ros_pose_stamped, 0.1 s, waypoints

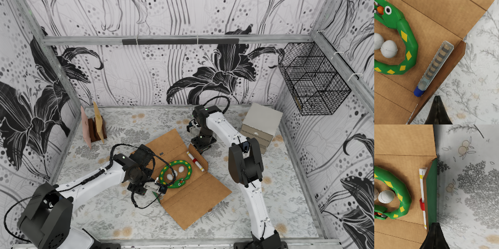R 402 -102 64, -13 16 -98, 57 -79 -20, 0. L 239 127 69, 12 -17 -98, -90 39 -18, 0. Camera -117 -38 910, 63 0 -78, -1 -100 0
right_pose: {position: {x: 0.4017, y: -0.1019, z: 0.0636}, orientation: {x: -0.946, y: -0.306, z: 0.036, w: 0.096}}
right_gripper: {position: 0.0000}
left_pose: {position: {x: 0.2386, y: 0.1268, z: 0.0695}, orientation: {x: -0.544, y: 0.833, z: -0.103, w: 0.003}}
left_gripper: {position: 0.0000}

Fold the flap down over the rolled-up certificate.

right_pose: {position: {x: 0.3992, y: -0.0992, z: 0.0694}, orientation: {x: -0.947, y: -0.305, z: 0.028, w: 0.099}}
left_pose: {position: {x: 0.2394, y: 0.1271, z: 0.0695}, orientation: {x: -0.542, y: 0.834, z: -0.103, w: 0.004}}
